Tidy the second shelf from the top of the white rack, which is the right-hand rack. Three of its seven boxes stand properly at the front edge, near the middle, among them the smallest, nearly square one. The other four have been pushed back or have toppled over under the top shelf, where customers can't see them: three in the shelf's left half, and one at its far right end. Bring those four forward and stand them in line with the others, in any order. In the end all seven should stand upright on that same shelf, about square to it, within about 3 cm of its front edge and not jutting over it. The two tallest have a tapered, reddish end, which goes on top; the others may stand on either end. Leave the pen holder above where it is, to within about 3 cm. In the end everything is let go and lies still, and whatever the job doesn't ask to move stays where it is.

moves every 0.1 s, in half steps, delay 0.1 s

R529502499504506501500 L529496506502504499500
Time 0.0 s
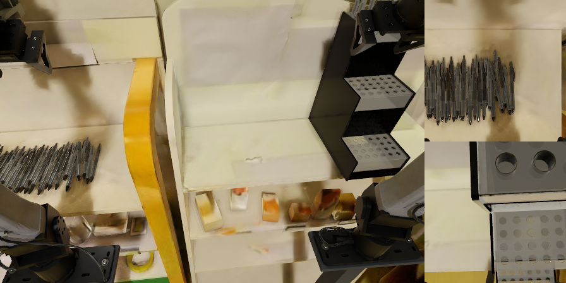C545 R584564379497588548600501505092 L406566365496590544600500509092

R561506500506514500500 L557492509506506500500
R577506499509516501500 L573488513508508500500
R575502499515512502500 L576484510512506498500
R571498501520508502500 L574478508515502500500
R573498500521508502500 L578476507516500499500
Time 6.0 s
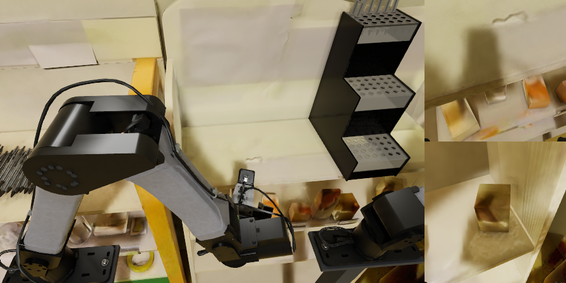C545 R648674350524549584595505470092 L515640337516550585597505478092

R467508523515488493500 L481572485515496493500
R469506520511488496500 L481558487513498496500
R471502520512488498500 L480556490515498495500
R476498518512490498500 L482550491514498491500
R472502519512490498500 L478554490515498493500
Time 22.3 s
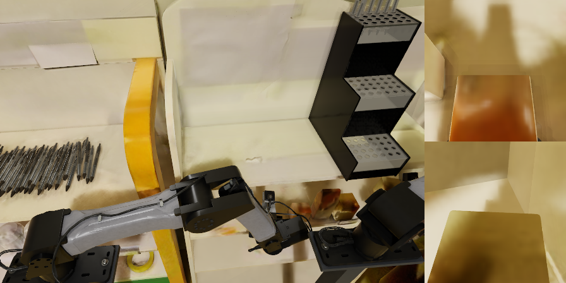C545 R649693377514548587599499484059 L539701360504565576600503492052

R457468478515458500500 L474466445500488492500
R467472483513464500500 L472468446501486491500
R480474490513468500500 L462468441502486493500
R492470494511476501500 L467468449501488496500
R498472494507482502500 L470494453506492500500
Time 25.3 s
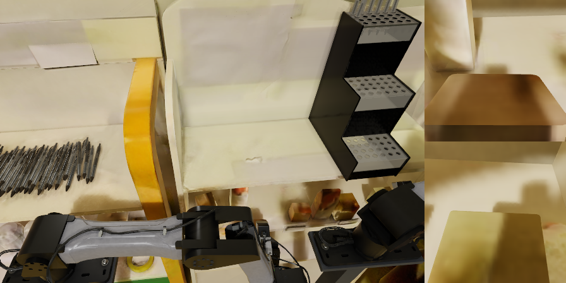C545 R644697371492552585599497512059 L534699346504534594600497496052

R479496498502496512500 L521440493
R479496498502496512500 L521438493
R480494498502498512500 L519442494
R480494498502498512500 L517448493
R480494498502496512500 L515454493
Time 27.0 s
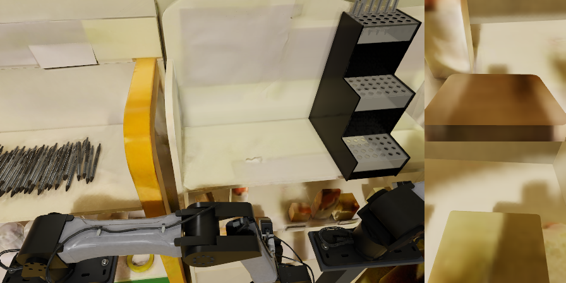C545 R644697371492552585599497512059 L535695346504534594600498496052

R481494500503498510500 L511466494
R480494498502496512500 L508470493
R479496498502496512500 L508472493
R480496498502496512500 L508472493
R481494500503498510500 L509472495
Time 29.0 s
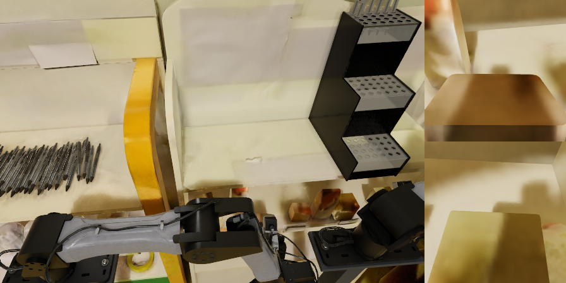C545 R644697371492552585599496512059 L537692346504534594600501495052

R473502494502496512519 L526514584527498498500
R472504492502496514500 L512526578526498502500
R472504492502498514500 L508530567525498505500
R475502493502498514500 L513524563523498501500
R473502494502498514500 L512518546520498498500
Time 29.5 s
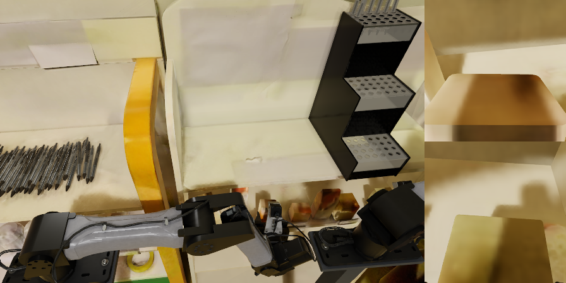C545 R645697371492552585599495512092 L542694361504524597600502495052

R472504492502498514500 L504518534518498497500
R472504492502498514500 L495520518511498496500
R472504492502498514500 L492524509510498497500
R476504484502498512500 L489522506507496496500
R482504476503498510500 L487520506505496494500
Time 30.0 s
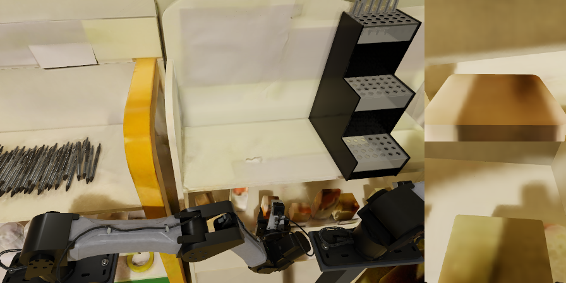C545 R645697371492552585599495512092 L546697367505517598600504494052

R485502467505498509500 L485518505505496494500
R487498458507498510500 L483518505503496495500
R489490445511508507500 L483518505503496495500
R489484432512516505500 L482520503503496495500
R480460435516522510500 L482520503503496495500
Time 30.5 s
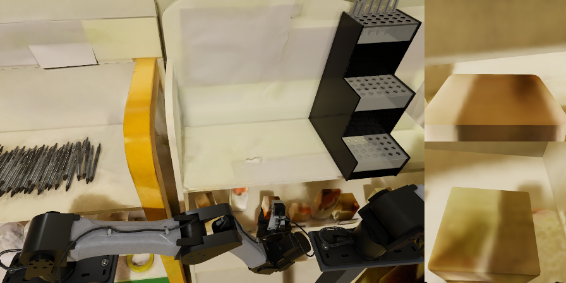C545 R647697364496552585599493509092 L546697367505516599600504495052

R474434445519524513500 L482520503503496495500
R484418463520520510500 L480520504
R504406474520518504500 L480520504
R521404479520516496500 L482518503
R515414481518512497500 L487512504503498495500
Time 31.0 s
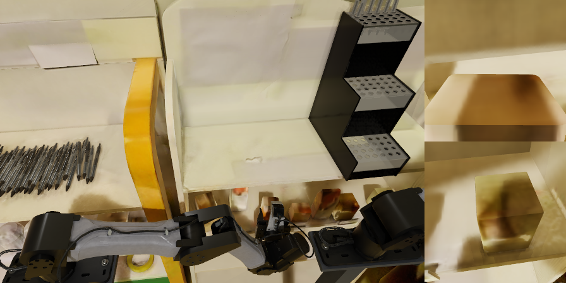C545 R642691353506548587600501493092 L546698367504516599600504495052

R503428484515510502500 L489512504
R499438490513506502500 L489512504
R498442494513504502500 L489512504
R499446496513504500500 L489512504
R499448496513504500500 L489512504
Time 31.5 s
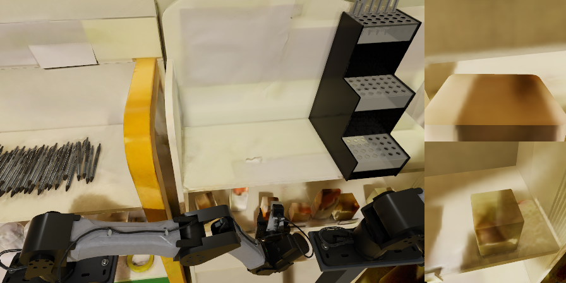C545 R642683350511546588599500488092 L546698367504515599600503495052

R499454498511502501500 L489510504
R501454497511502501500 L490510503
R500452500511502501500 L490510503
R496454499509502501500 L492510502
R496460501509500501500 L494510502
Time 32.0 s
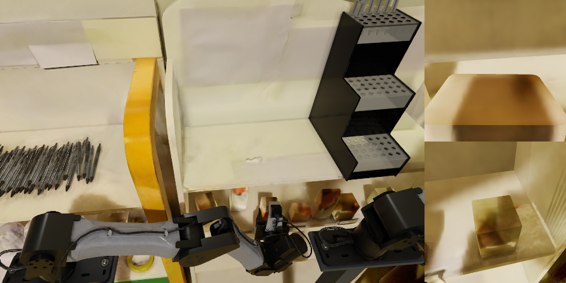C545 R641680350512545588599500486092 L545698367504514599600500496052

R502464499509500501500 L494508502
R504468501511500501500 L494510502
R503470501511500501500 L494508502
R503470501509500501500 L494508502
R503470501509500501500 L494510502
R502470499509500501500 L494508502
R502470499509500501500 L494510502
R503470501509500501500 L494510502
R503470501509500501500 L494508502
R503470501509500501500 L494508502
R503470501509500501500 L494510502
R503470501509500501500 L494510502
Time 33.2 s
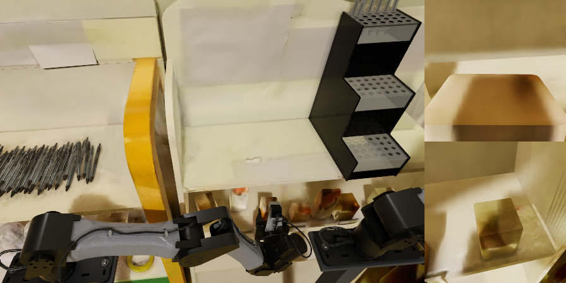C545 R641678350513545588599499486092 L545698367504514599600500496052

R500474500509500501500 L494510500
R494484500506500505500 L494508500
R489496499504500507500 L494510500
R490498501502500506500 L494510500
R492500500 L494510500
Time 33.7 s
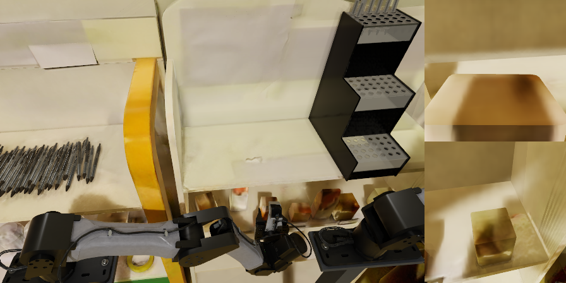C545 R643675350513542590599498486092 L545698368504514599600500496052

R492500500 L494510500
R494500500 L494508500
R494500500 L496508499
R494500500 L494508500
R494500500 L496508499
R494500500 L494508500
R494500500 L494510500
R496500499 L494510500499500504534
L494508500499500504534
L496508499499500503519
L499506498
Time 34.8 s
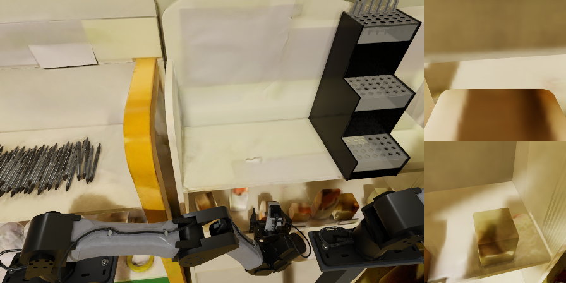C545 R642675350513542590599499486092 L544699368503514599600501497085

L499506498
L499506498
L507486496499500496500
L517466493499500490500
L516460484498502492500
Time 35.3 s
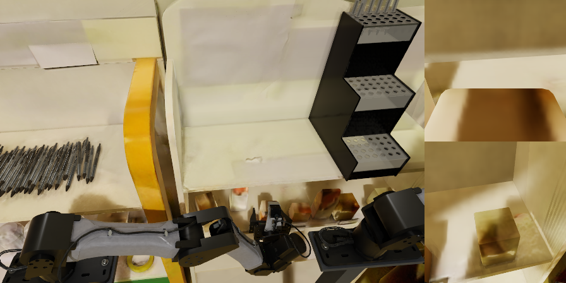C545 R642675350513542590599500486092 L544699368503514599600500497085

L520452477496502495500
L525440461496502493500
L532424448494504489500
L535414426496506487495
L531412413496506487495
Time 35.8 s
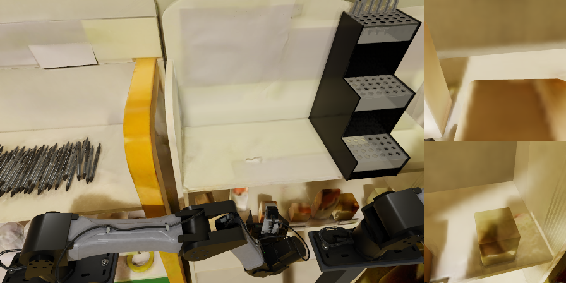C545 R642675350513542590599500486092 L541697363503517598600503496084

L524426430496504487495
L500434448499504490500
L480438462501504491500
L455442478502504493500
L456438487500504485500
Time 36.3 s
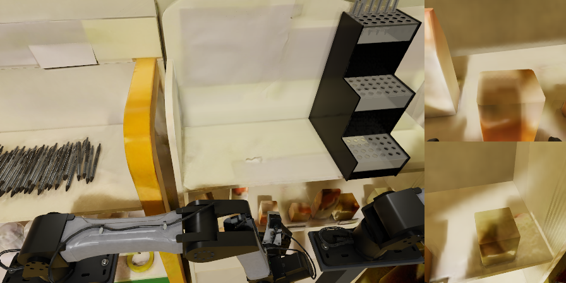C545 R642675350513542590599500486092 L538691352507520598600504492079

L456434499496504480500
L460432506493504479500
L487438506493504477500
L498444526490502480500
L504450539488502483500
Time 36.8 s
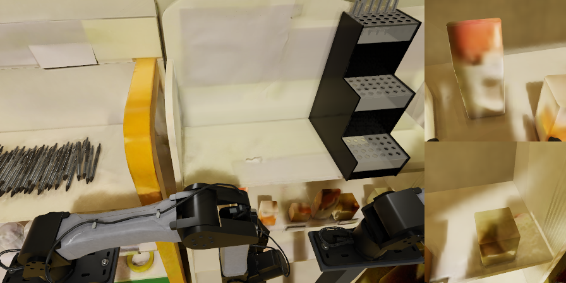C545 R642675350513542590599500486092 L523687352507522597600504492079

L503452537488504487500
L515456539490504488500
L525462534492506488500
L532462523496506489500
L527468519497504490500
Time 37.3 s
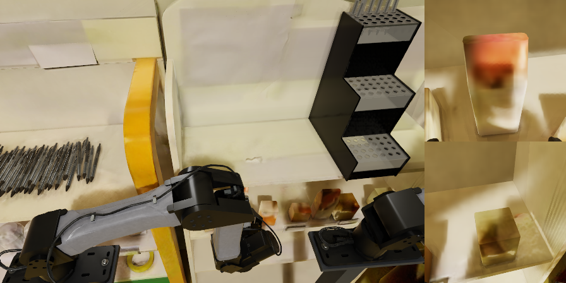C545 R642675350513542590599500486092 L519685360506527596600502494079

L525474513498504492500
L523478512498504494500
L522480510500504494500
L520482510500504494500
L518488509499502496500
